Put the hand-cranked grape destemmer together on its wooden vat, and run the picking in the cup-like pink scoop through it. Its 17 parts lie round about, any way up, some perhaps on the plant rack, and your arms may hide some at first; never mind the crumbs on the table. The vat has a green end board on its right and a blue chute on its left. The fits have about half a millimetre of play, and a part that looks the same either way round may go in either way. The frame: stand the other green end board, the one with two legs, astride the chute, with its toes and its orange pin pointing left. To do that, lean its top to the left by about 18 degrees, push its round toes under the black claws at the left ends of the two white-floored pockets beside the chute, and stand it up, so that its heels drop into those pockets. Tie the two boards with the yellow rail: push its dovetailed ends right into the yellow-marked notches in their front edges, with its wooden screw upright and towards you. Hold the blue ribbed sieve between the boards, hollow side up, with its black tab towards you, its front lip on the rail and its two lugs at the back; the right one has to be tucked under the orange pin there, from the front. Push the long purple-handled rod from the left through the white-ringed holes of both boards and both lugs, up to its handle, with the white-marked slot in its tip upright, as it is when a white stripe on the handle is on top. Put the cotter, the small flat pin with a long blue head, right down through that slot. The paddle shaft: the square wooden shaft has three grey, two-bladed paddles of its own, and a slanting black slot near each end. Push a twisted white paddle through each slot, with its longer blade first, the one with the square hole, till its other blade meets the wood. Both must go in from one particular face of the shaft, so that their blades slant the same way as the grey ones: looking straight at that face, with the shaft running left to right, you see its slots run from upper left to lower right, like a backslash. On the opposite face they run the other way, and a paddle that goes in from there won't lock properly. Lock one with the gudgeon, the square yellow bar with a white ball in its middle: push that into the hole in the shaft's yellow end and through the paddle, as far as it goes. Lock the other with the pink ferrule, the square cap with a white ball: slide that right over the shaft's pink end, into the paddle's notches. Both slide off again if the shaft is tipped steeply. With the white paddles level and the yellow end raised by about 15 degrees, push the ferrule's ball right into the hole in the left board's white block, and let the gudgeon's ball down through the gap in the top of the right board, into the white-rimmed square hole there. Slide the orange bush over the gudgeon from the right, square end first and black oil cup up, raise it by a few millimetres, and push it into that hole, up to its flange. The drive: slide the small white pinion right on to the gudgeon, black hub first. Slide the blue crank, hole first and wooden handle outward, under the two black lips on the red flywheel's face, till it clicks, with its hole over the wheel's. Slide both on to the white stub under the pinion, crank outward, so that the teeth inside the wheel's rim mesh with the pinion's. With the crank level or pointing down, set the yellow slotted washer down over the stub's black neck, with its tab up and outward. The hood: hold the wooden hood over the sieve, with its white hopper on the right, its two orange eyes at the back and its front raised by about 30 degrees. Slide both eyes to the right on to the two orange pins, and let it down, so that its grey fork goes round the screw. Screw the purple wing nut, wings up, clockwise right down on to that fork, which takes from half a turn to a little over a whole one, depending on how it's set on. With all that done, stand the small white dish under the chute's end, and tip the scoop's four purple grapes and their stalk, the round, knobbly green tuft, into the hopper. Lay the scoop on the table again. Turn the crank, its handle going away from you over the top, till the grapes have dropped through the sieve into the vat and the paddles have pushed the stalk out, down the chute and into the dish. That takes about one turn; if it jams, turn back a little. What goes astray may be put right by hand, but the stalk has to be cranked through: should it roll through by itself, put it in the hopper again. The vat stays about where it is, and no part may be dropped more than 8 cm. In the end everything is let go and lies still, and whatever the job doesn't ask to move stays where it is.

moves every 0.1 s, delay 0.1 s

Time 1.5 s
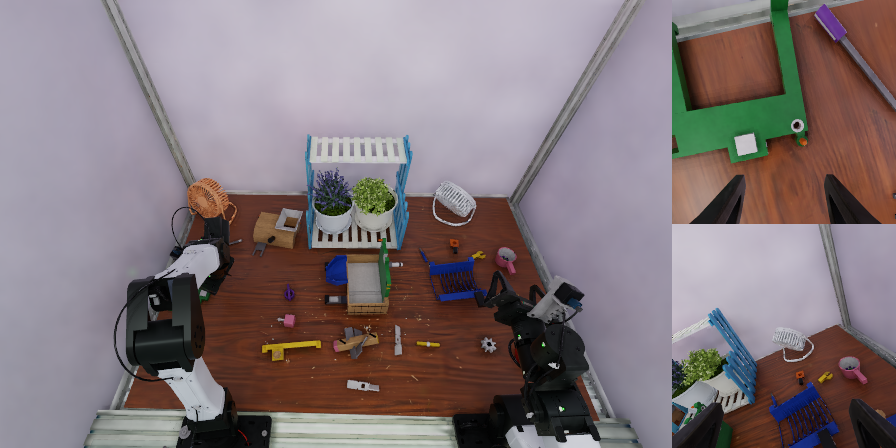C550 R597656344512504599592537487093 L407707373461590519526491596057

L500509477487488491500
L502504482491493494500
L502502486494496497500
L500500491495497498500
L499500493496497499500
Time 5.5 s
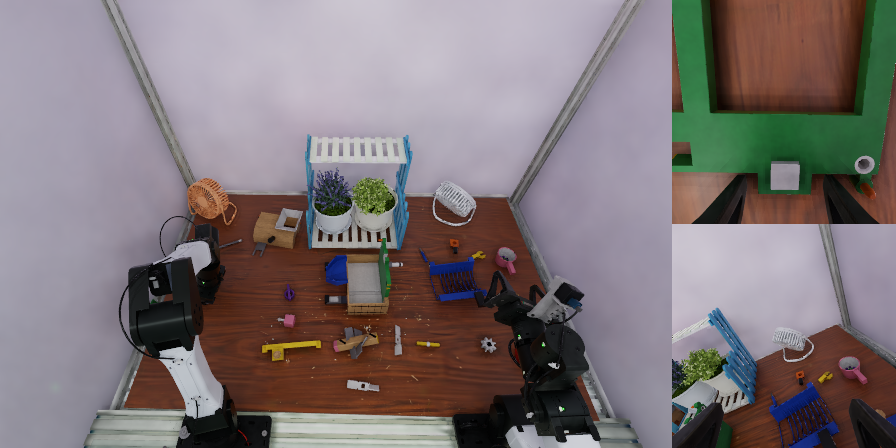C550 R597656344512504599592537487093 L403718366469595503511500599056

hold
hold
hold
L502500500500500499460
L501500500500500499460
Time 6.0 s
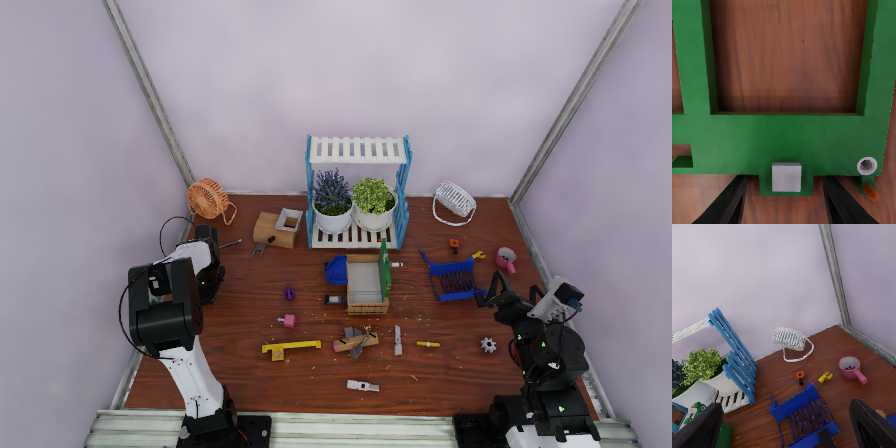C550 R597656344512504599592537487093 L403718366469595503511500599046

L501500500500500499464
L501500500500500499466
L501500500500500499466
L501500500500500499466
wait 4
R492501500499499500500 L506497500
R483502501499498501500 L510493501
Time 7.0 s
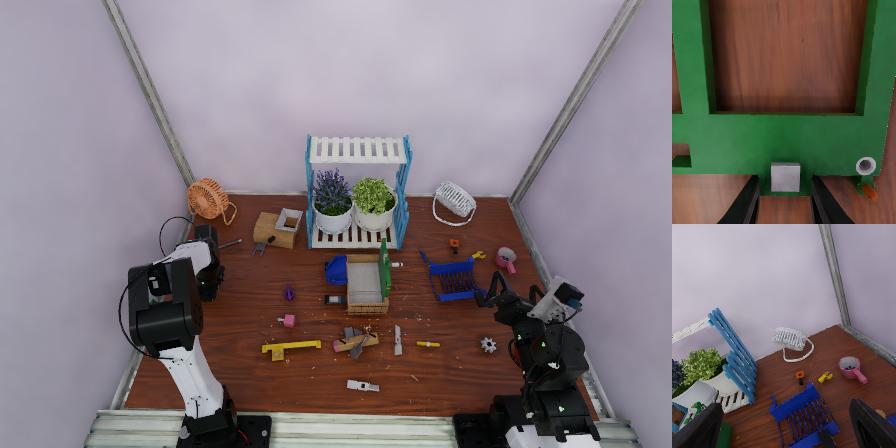C550 R596656344512504599592537487093 L403718366469595504511500599036

R463505501497497502491 L519483501
R453506501496499502491 L526473500500500498490
R446505501496502503489 L543460503501500490490
R451499502498508505493 L552449506502498482490
R453490503501510508489 L558440510504495476490
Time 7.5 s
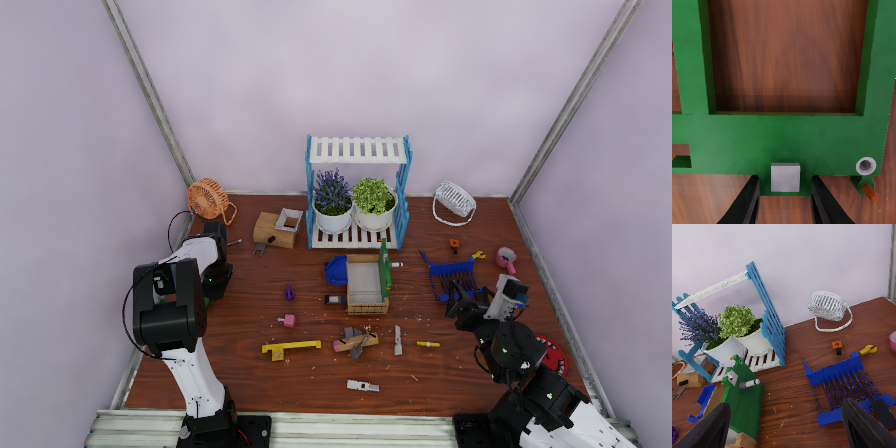C550 R570664344492517598595532503080 L412714366476597501513502599036

R451483504503509512493 L563438508503494471490
R447482505503507515489 L568441503501495468490
R441484505501504515493 L572443499499495466490
R436488505500502515489 L573442498498495466490
R433492504499500513493 L574442499498495465490
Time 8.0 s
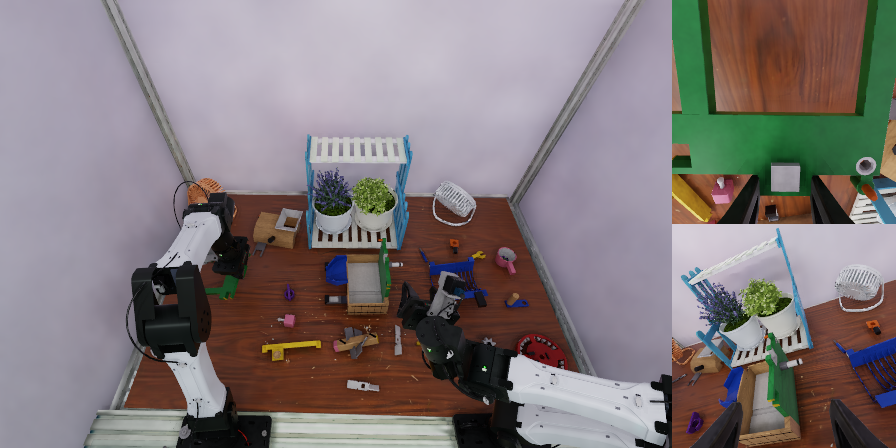C550 R544667346491523597595533501063 L435695373513599505508494599036

R432492504498499513489 L573443500498496465490
R430494504497498512493 L573446500497496464490
R429496504496497510489 L571449501496496465490
R427500502495496508493 L568451502496496466490
R426503501494495507489 L555460502496496472490
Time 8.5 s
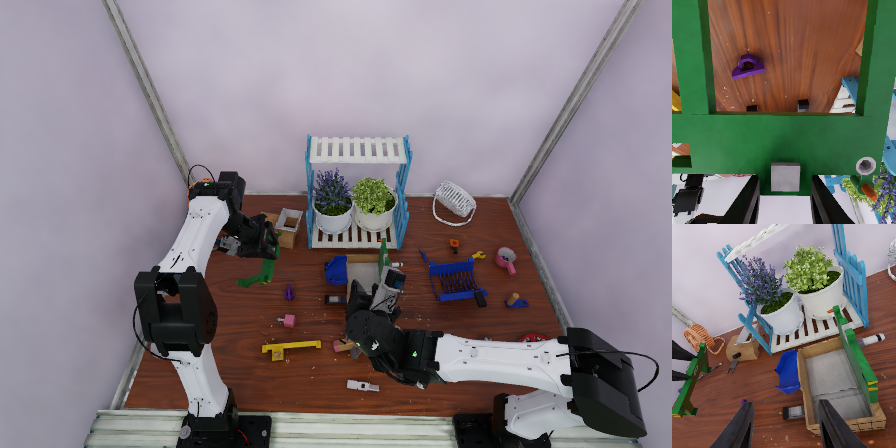C550 R513668348484527595591542503046 L461676375551586507501491600036

R425506500494493505493 L542468502497497478490
R429507500493493504490 L525478502498497486490
R432508499493493503494 L515484503500498491490
R448506498494494502494 L510488504501499495490
R463506497496495501500 L508489504502499496490
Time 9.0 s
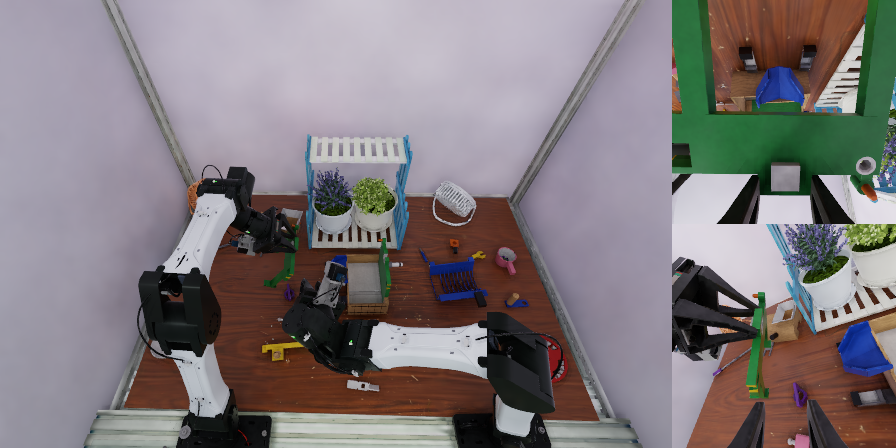C550 R485670349475532592587548507031 L472670375566575506497496600036

R483506496497497499500 L507490503502500497490
R492503497 L507490503502500497490
R496502497 L506491503
R497500497 L505494502
R497500497 L502498501
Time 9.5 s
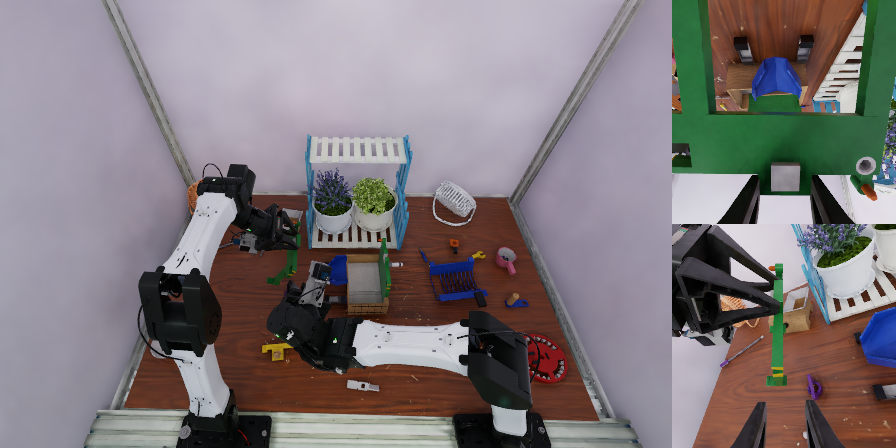C550 R477671349471535589587549509029 L474668375568573507496494600036

R497501497
R497501498
R498502499
hold
hold
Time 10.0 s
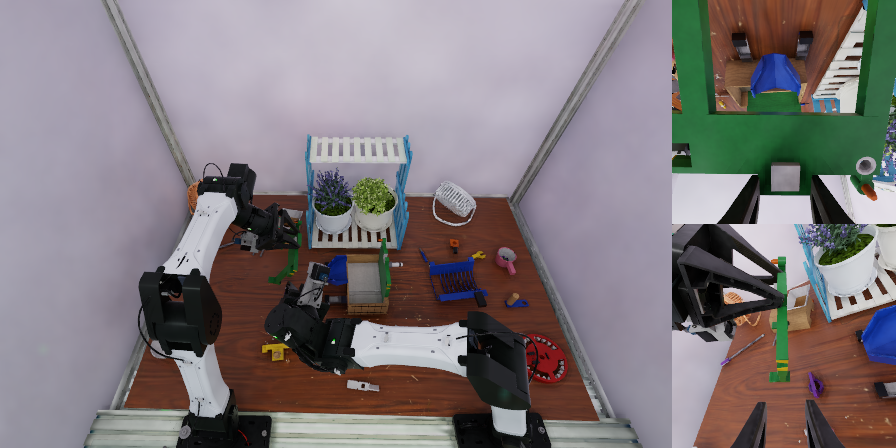C550 R476672349471535589587549509029 L474667376569572507496494600036

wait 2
R500500505
R500501509500501501500
R497503517
R494505523
R495503522
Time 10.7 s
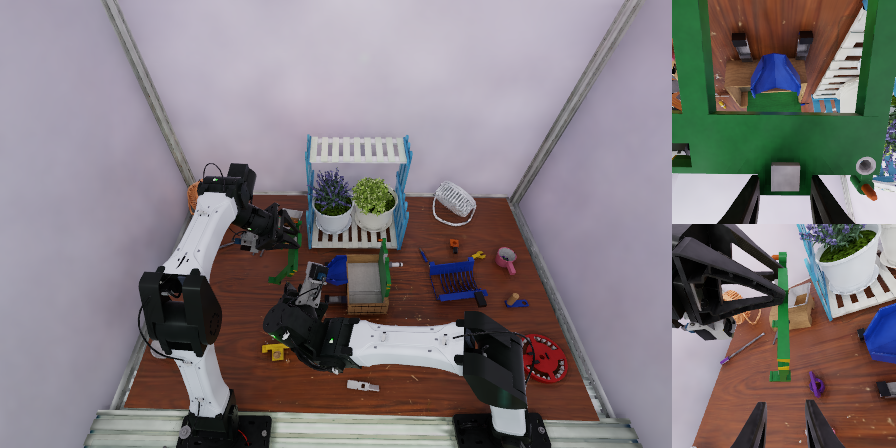C550 R475672349471536589587549509029 L474667376569572507496494600036

R496502521
R495500517
R494499516
R496499515
R498500514
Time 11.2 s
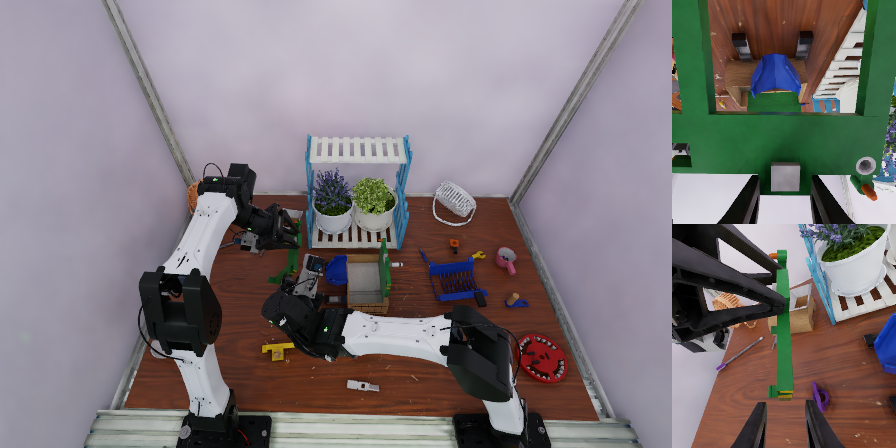C550 R473675356472536589587549508029 L474667376569572507496494600036

R498500514
R498500514
R498499512
R499499511
R499498510
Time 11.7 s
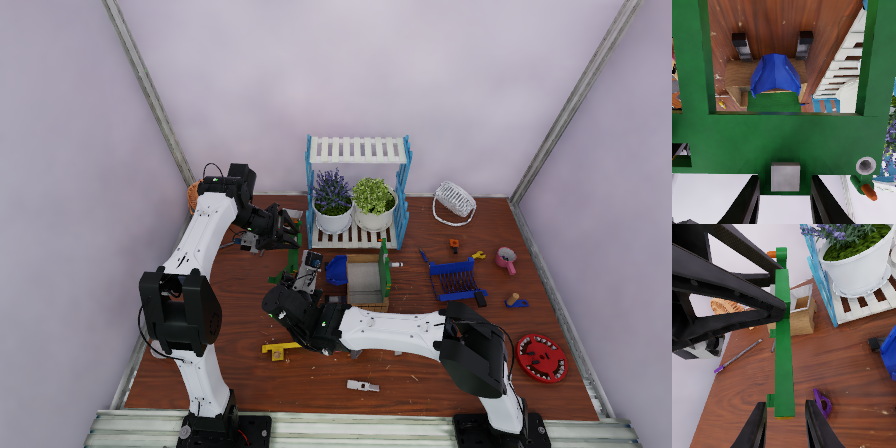C550 R472676359472537589587549508029 L474667376569572507496494600036

R499497509
R500497508
R501497507
R501498506
R501497506
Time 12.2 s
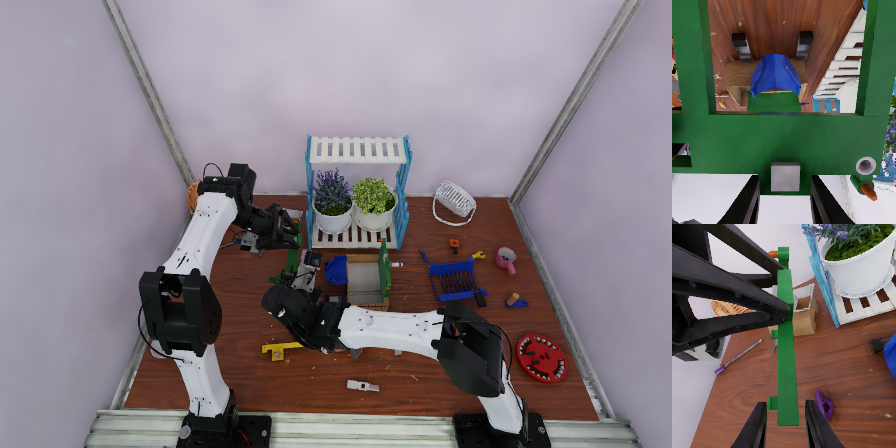C550 R471676360471537589587549508029 L474667376569572507496494600036

R501498505
R501499503
hold
hold
hold
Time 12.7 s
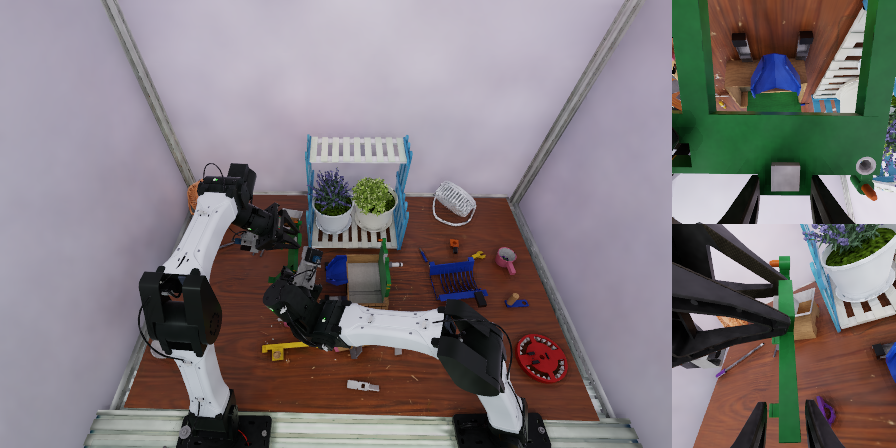C550 R472675361471535589586549508029 L474667376569572507496494600036

hold
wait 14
R500502500501500500471
R500502500501500500471
R500501500501500500490
R500500500500500500491
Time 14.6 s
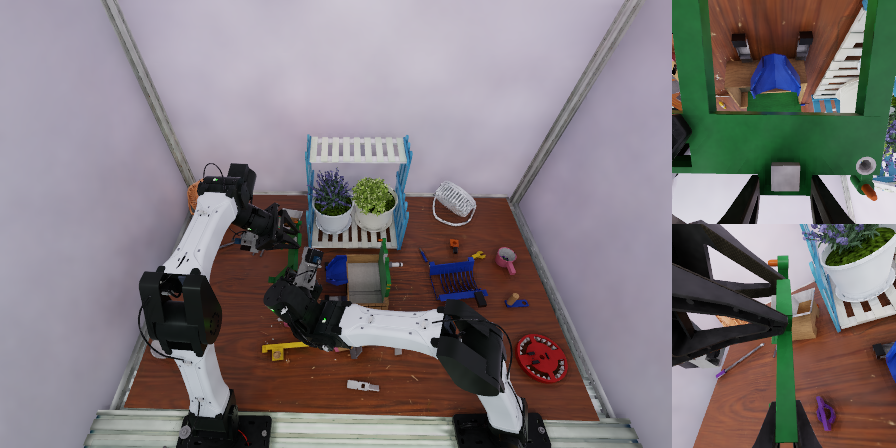C550 R472676361471535589586550508010 L474667376569572507496494600036

R500500500500500500491
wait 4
L500500499500500500514
L500500499500500500507
L500500499500500500506
R500498500
R500496500
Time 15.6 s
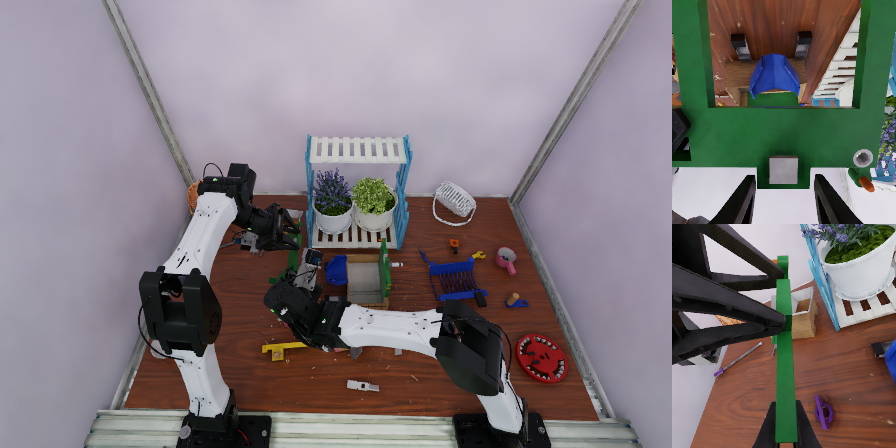C550 R472677361471535589587549508010 L474667376569572507496494600043

R500496500
R500496500
R500496500
R500496500
R500496500
R500496500
R500496500
R500496500
R500496501
R500496501
R500496501
R500496500
R500496500
R500496500
R500496500
R500497500
R500497501
R500496501
R500497500
R500497500
R500497500
R500497501
R500497500
R500497500
R500497500
R500497501
R500497501
R500497500
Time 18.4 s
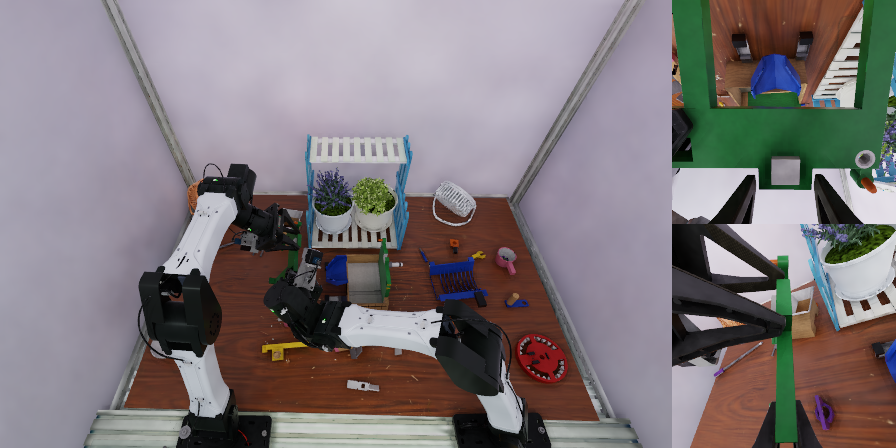C550 R472677361471535589587549508010 L474667376569572507496494600043

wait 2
L497497501
L493495501500499500500
L487488500
L482480500
L478476500
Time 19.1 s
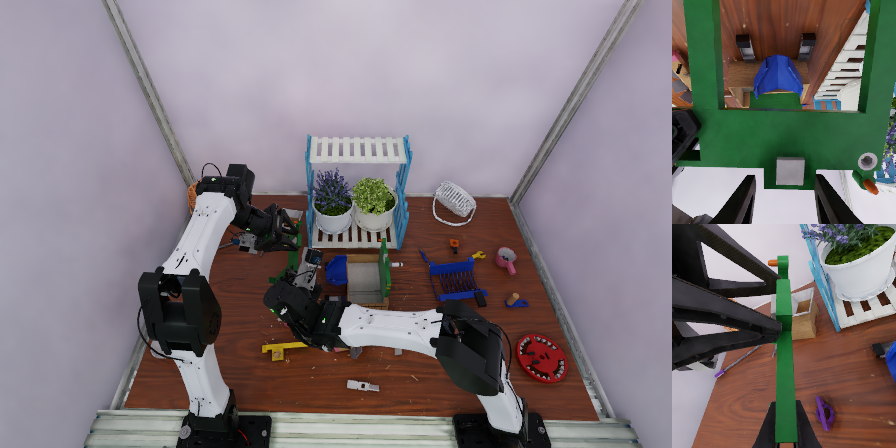C550 R472676361471535589586550508010 L473666375569572507496495600043

L479477498
L488489497
L495499498497502500500
L499507500496502499500
L500508503497502499500
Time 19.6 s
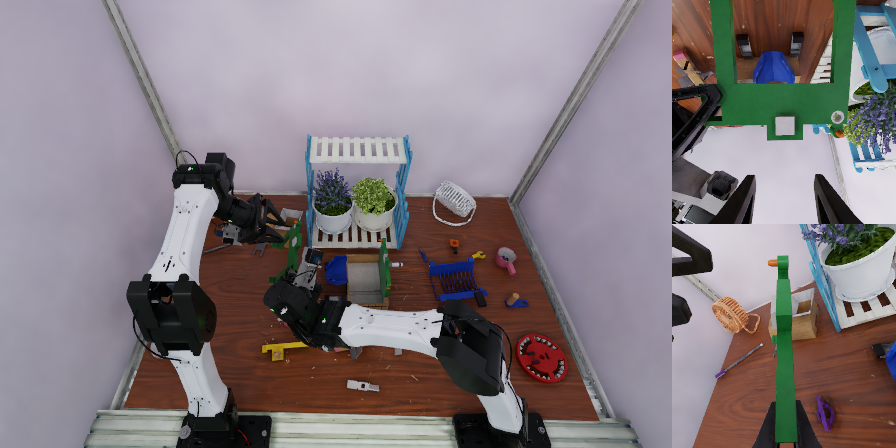C550 R472676361471535589586550508010 L467657374568573511494491599043

L500508505497501499500
L500507506
L500506505
L500502503
L500498501
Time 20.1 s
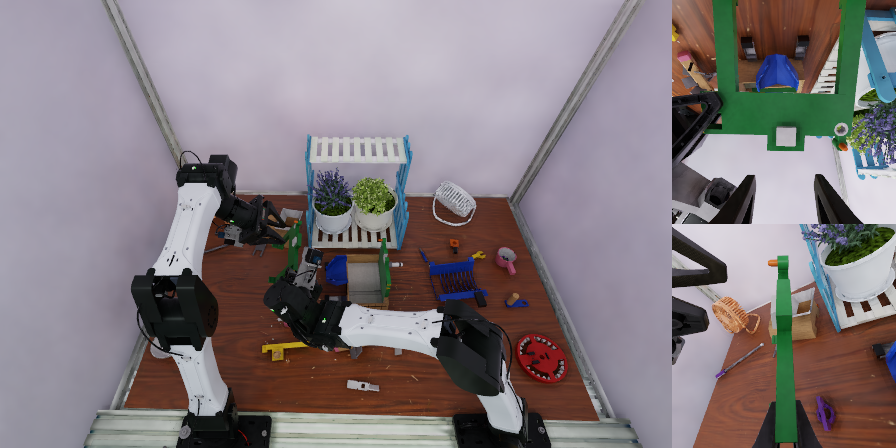C550 R472676361471535589586550508010 L467660374568573507496494600043

L500498501
hold
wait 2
R504504500500500495491
R508506500499501490491
R520513500498501478491 L499507498502502499500
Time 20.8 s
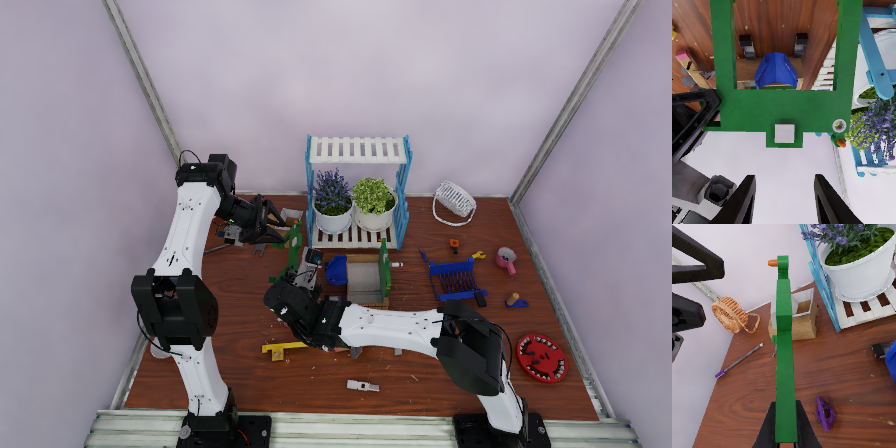C550 R472676361472535589587549508010 L467659375569572507496494600043

R529519500498502468491 L498513496503504497500
R539526499497503458491 L497531490508510493500
R545530500496503452491 L496541485514515490500
R548532501496504449491 L496548481521520486500
R549537501495504448491 L496549483527523484500
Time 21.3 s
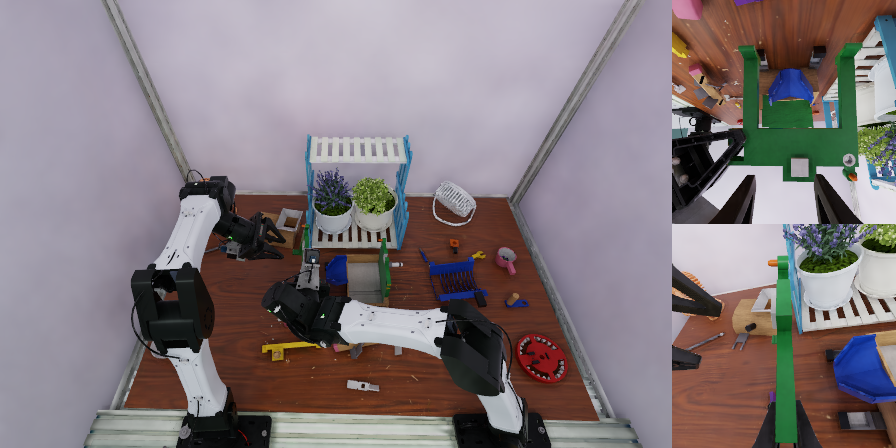C550 R480679361485544589598521506010 L465671371573568501501497600043

R543539501495503454491 L497547485530524483500
R536541500495503461491 L498546486530524483500
R526535500496502471491 L500538490524520486500
R517526500498501480491 L501529491519515489500
R512520501499501486491 L502512494515510493500
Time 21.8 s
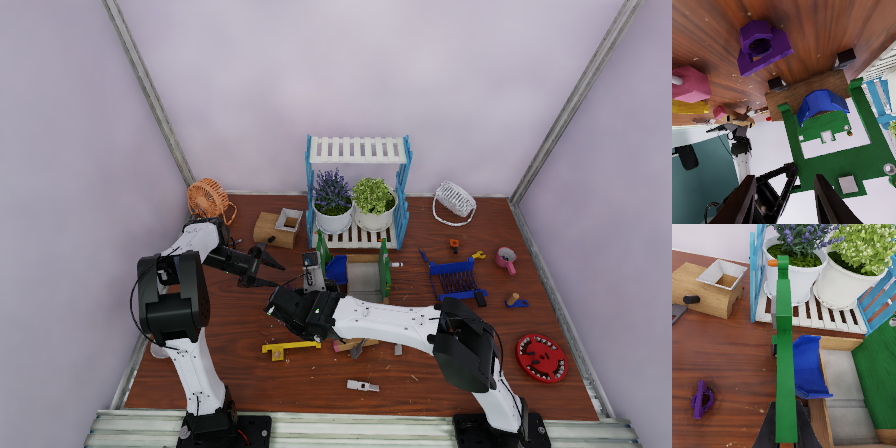C550 R492683361507548587598479503010 L463693364585552494524471593043

R509518502499501489491 L503502496510506496500
R508518502499501490491 L503499497506503497500
R508518502499501490491 L502500497502501498500
R507516502499501492491 L502500496
R505512501500501494491 L502501496
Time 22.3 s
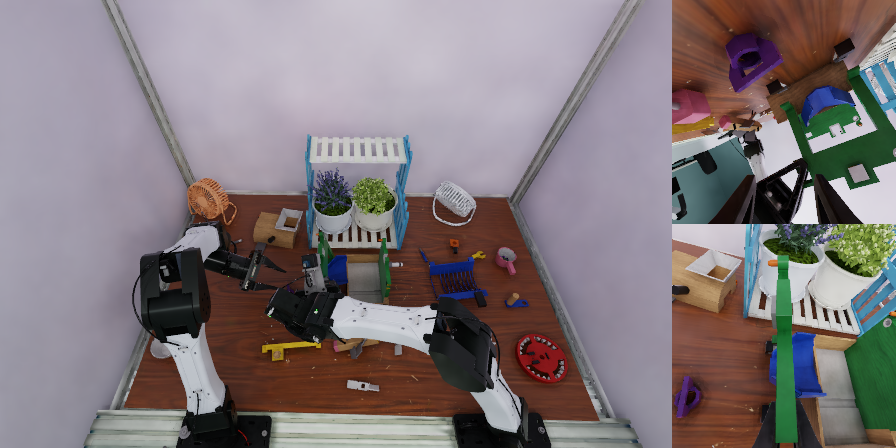C550 R493685361510548587596473503010 L463695364587549494528460587043

R503506500500501497491 L501501496
L501500498
hold
hold
hold
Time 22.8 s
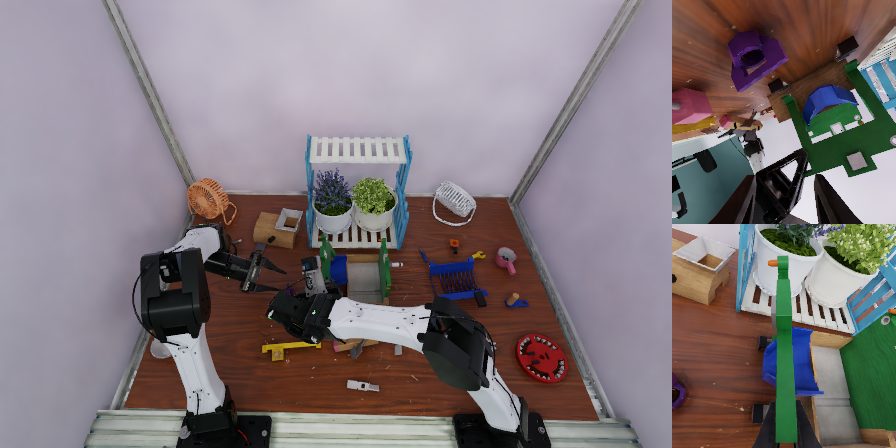C550 R495688361514548587595468503010 L464695363588548494528460587043

hold
R499501500499500501491
R500503501497499501491
R500504501496499501491
R500505501495499501491
R499505500495498501491
R498505499495498502491
R497504498496498502491
R497504498496498502491
R497504499496498501491
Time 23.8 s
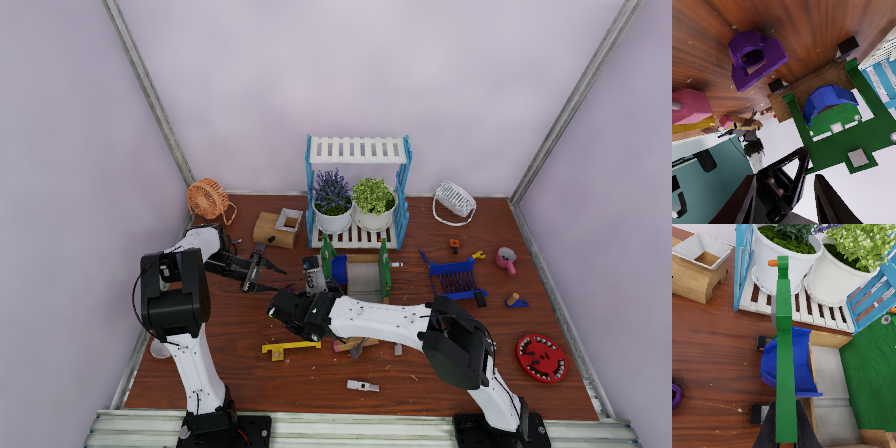C550 R495688362514549586595468503010 L464695363588548494528460587043

R498503499497498501491
hold
hold
hold
hold
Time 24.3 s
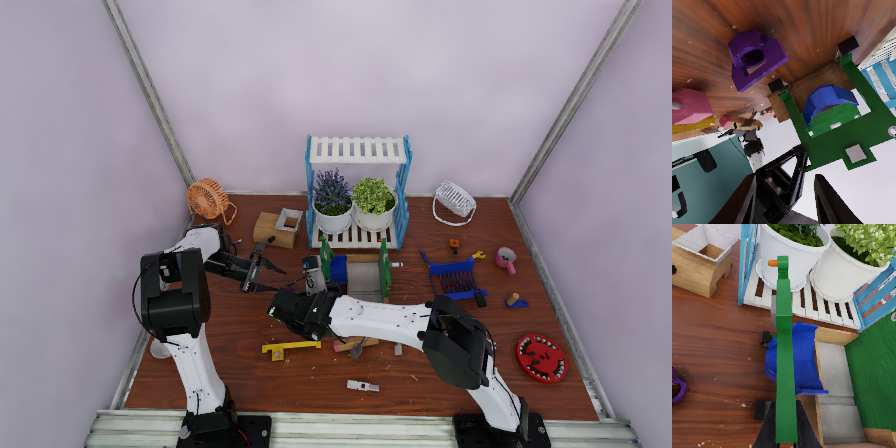C550 R494690361512552585595468505010 L464695363588548494528460587043

hold
R501498500
R502498499
R502498500
R501498500
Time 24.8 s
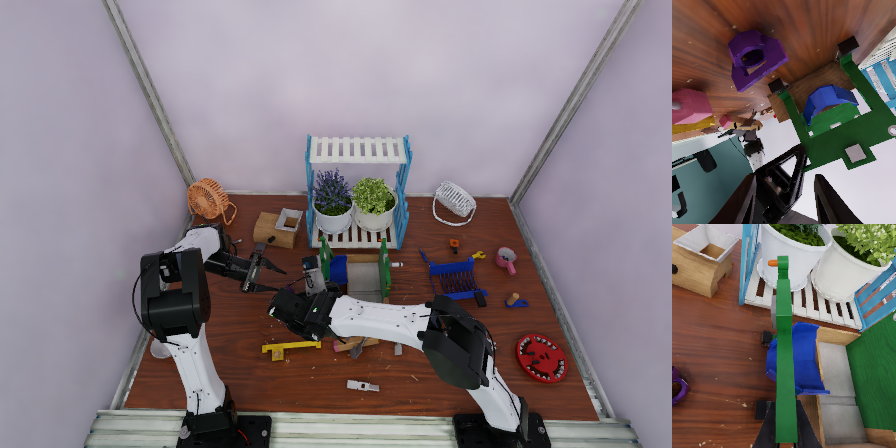C550 R494690361512552585595468506010 L464695363588548494528460587043

R500496500
R500496500
R500496500
R500496500
R500496500
R500496500
R500497500
R500498500
hold
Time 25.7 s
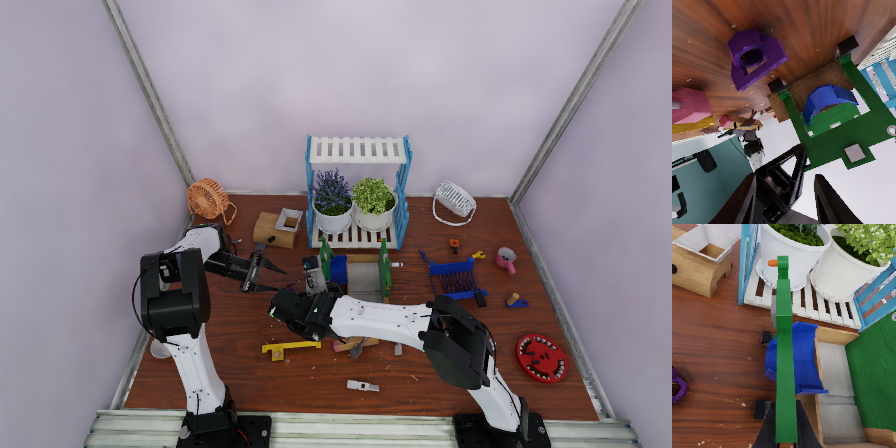C550 R495690361512552585595469506010 L464695363588548494528460587043

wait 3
R500501500
R500503500
R500504500
R499505499
R498506497
R498506497
R499506498
R500506499
R500506499
R500506499
R500506499
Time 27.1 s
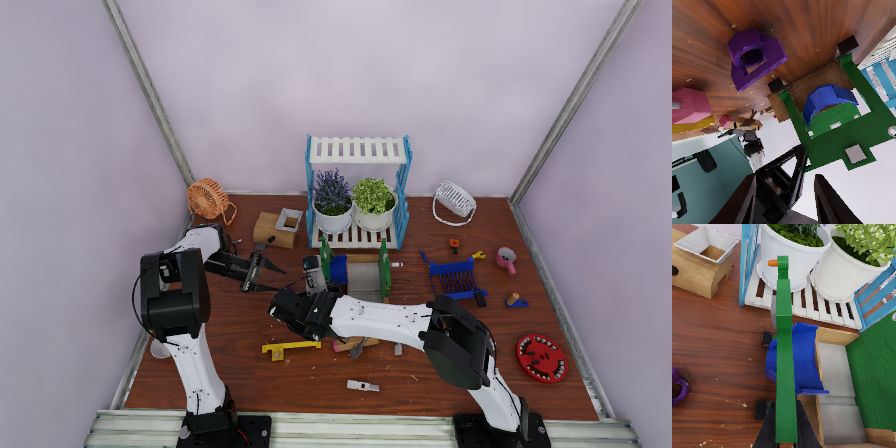C550 R494690361512552585595469505010 L464695363588548494528460587043

R500505499
R500505499
R500505499
R500505499
R500505499
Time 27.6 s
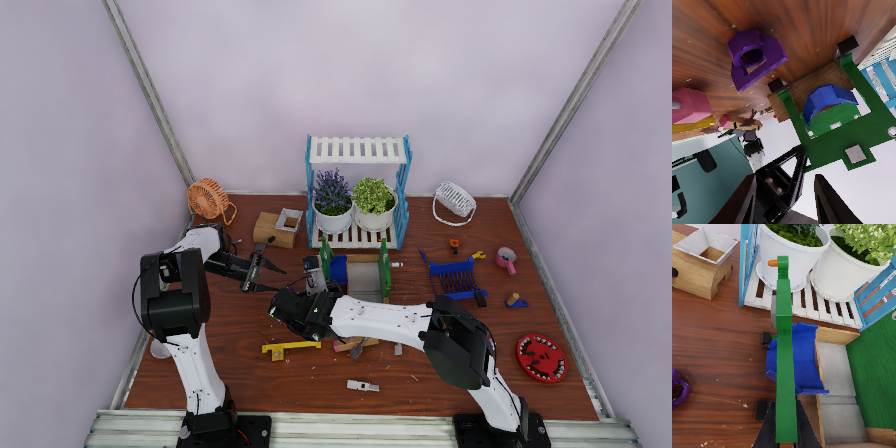C550 R494690361512552585595470505010 L464695363588548494528460587043

R500505499
R500504500
R500502500
hold
hold
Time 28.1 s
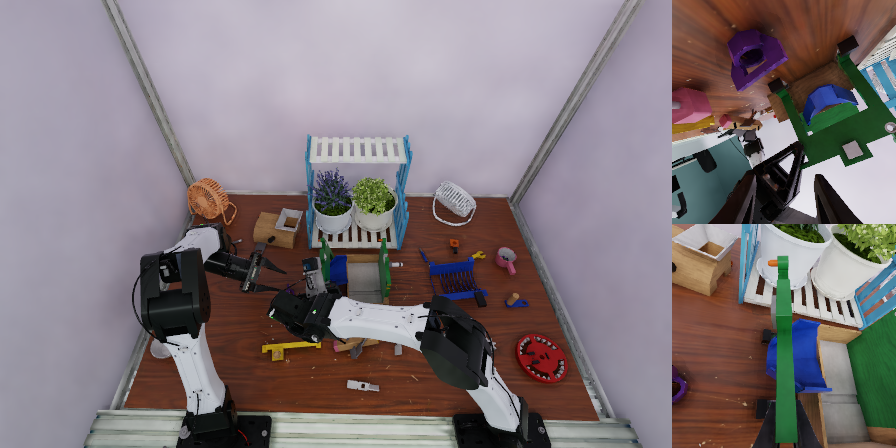C550 R494691361513552585595469505010 L464695363588548494528460587043

hold
R501499502
R502499504
R502499506
R501499507
R500499506
R501500505501500501491
R500501503
R499502501502499501491
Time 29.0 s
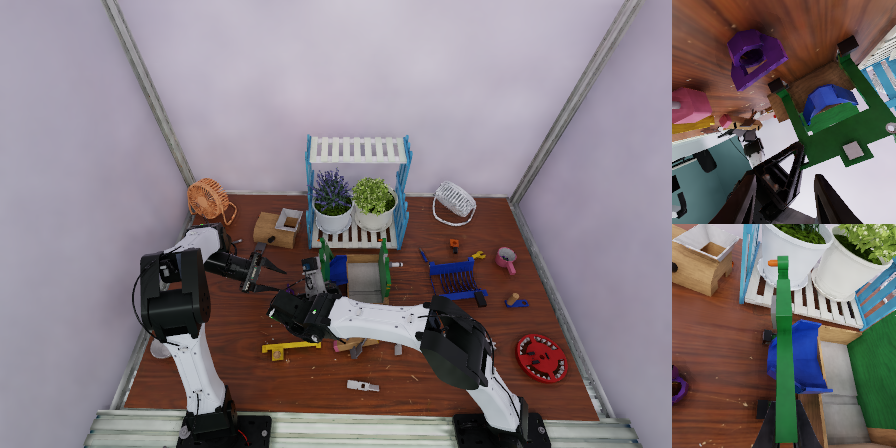C550 R494691361512552585595469505010 L464695363588548494528460587043

R500502501
R501503501
R500501501502500501491
hold
R500501500502500501491
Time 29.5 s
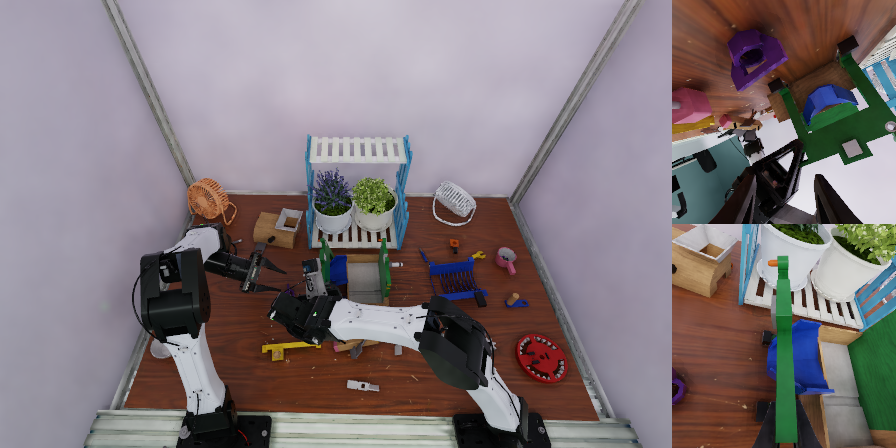C550 R494692361512550586595469505010 L464695363588548494528460587042

R500502500
R500502500503500501491
R500502500
R500502500
R500502500502500501491
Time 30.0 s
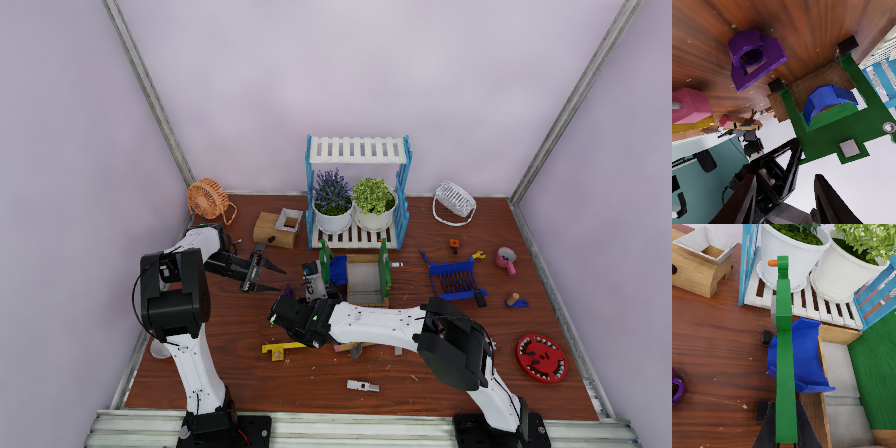C550 R494693361512548587595468504010 L464695363588548494528460587042

R500502500
R500502500503500501491
R500502500
R500502501
R501502502
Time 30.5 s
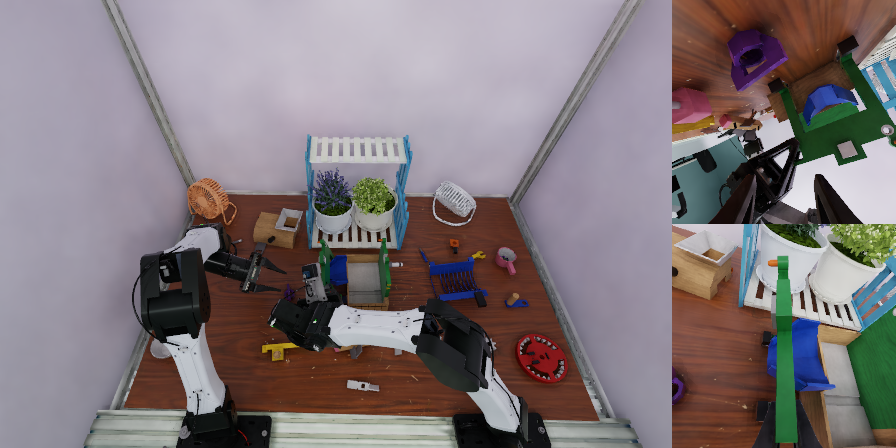C550 R494693360512545588595468503010 L464695363588548494528460587042

R501502502
R501502502
R500502501
R499502501
R499502501
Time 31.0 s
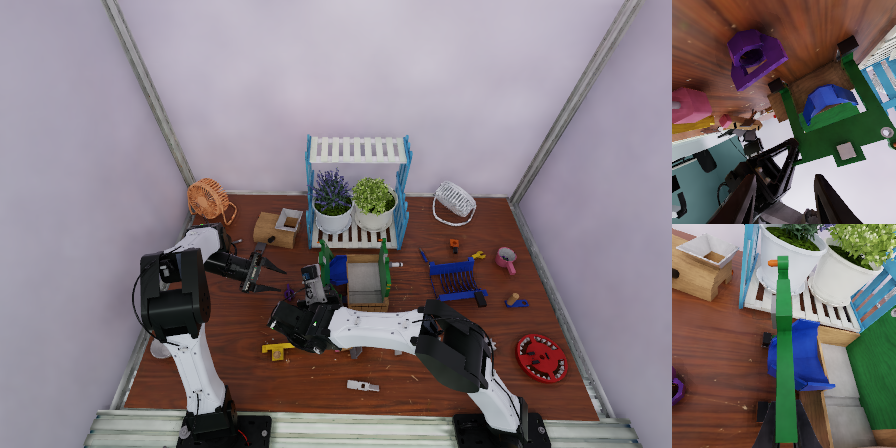C550 R494693360512544589595468503010 L464695363588548494528460587042

R500502501
R500502501
R500502501
R499503501
R499503501
R499504502
R499504502
R499504501
R499504501
R499504502
R499504502
R499504501
R499504501
R499504502
R500503502
R500503503
R500501503497501501491
R501500503496501501491
R501498503496501501491
